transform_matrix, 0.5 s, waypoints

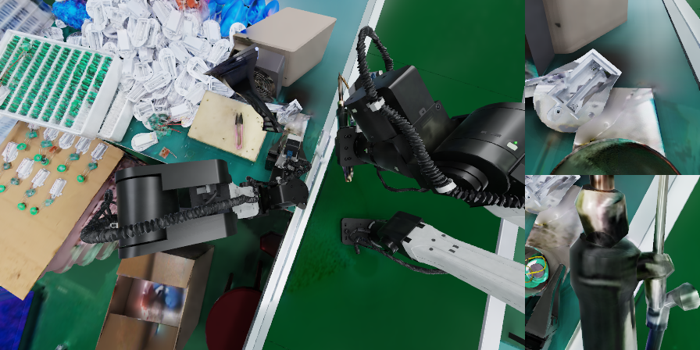R 202 -166 160, 42 7 -90, 17 -99 0, 32. L 238 -63 26, 95 -23 -22, -24 -97 -1, 56. Camera 51 0 552, 17 3 -99, 5 -100 -2
right matrix: 0.889 0.172 0.423 0.202 0.157 -0.985 0.070 -0.166 0.429 0.004 -0.903 0.160; gripper: 0.032
left matrix: 0.209 -0.236 0.949 0.238 -0.059 -0.972 -0.229 -0.063 0.976 -0.008 -0.217 0.026; gripper: 0.056

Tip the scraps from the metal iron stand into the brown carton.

right matrix: 0.887 0.174 0.429 0.202 0.159 -0.985 0.070 -0.165 0.435 0.006 -0.901 0.160; gripper: 0.000
left matrix: 0.205 -0.336 0.919 0.177 -0.090 -0.942 -0.324 -0.046 0.975 -0.016 -0.223 0.056; gripper: 0.015
